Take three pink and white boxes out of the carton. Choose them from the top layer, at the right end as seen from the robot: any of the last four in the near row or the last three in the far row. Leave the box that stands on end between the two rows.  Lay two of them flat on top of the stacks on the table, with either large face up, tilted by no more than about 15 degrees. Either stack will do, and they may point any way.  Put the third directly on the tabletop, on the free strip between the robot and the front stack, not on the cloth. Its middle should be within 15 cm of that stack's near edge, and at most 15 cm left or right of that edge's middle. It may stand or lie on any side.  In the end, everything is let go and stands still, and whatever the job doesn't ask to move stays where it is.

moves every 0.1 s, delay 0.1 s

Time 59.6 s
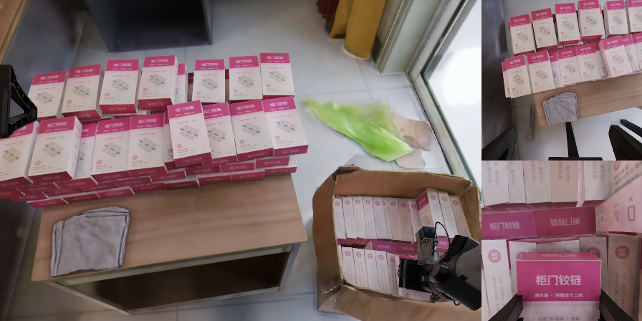C559 R603723299505594533599501483060 L429573311499587549600501499092

R503437520
R505426521502501497500
R506423522504502496500
R507425521504502496500
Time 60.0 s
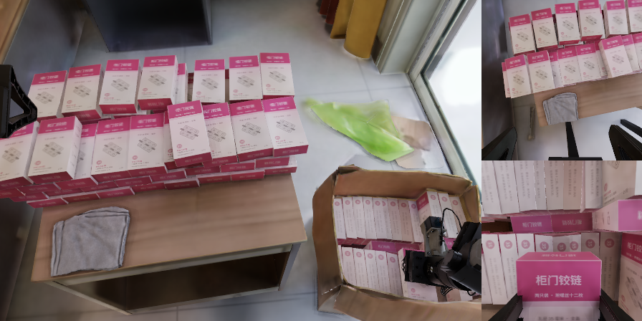C559 R601702301503595531599502484060 L429573311499587549600501499092

R506429518504502497500
R506451515504502497500
R505470513504501496500
R502486508502501498500
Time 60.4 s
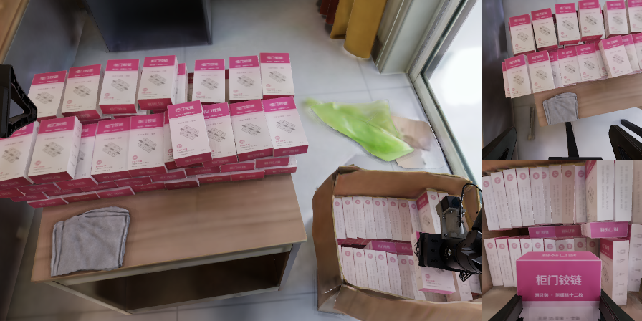C559 R602690304505594533599500484060 L429573311499587549600501499092

R501489505
R502489506
R503489506502501498500
R503489507502501498500
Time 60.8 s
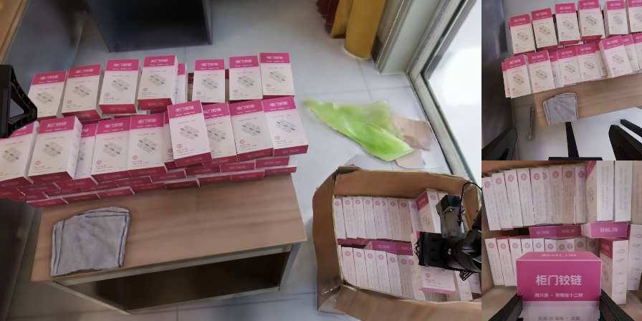C559 R602689304505594533599500483060 L429573311499587549600501499092

R503492505
R501496503
hold
hold
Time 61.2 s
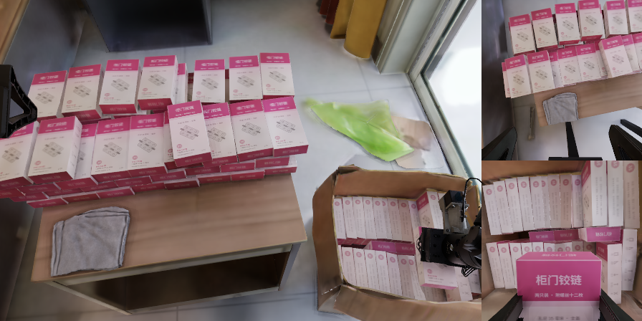C559 R602688305506594533598499483060 L429573311499587549600501499092

hold
hold
R497486503
R494473506
R488454515
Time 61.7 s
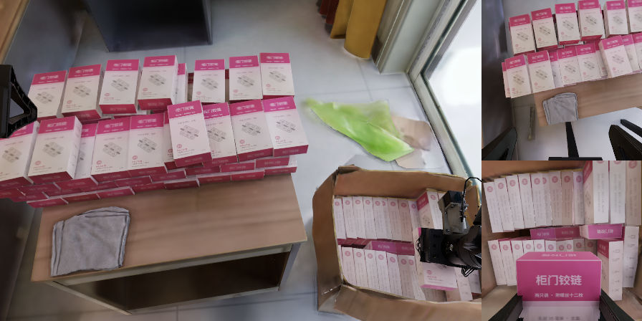C559 R601684304505595531599500483060 L429573311499587549600501499092

R484445521503499498500
R478442526504497499500
R476442530504496499500
R476443537505495499500
